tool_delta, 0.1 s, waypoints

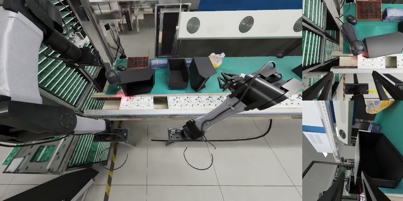R 450 398 427, -35 -1 94, 11 99 5, 41. L -298 265 372, 1 88 47, 100 -1 1, 92. Camera 565, -2 85 52, 100 2 0

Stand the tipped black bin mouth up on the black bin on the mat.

R501518509499497517499 L500500500
